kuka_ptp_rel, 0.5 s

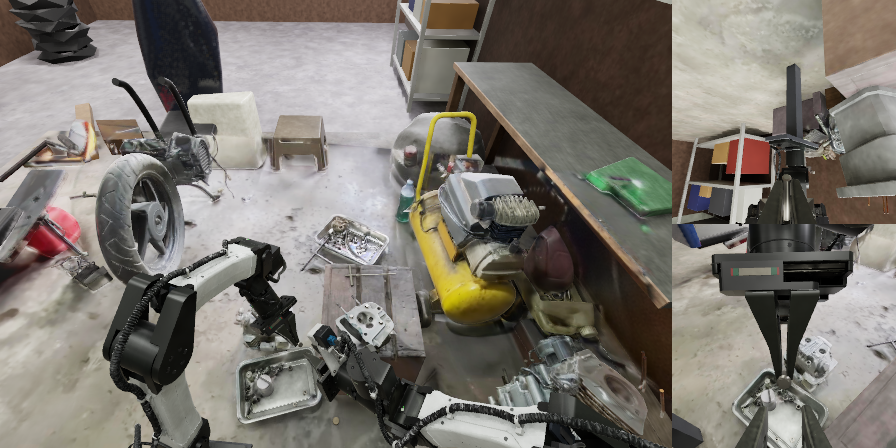R joints 63 73 23 30 7 4, 190 50 449, 54 77 -35, 82 -58 -2, 22. L joints -15 103 73 -78 39 -64, 223 99 423, -39 -55 -74, 82 -57 -1, 5. Camera -84 -14 1118, 70 5 -71, 8 -100 1

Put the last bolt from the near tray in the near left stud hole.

R: PTP_REL {A1 0.08, A2 0.06, A3 -0.09, A4 0.16, A5 0.26, A6 -0.16}
R: GRIP(21.7)
L: GRIP(0.1)
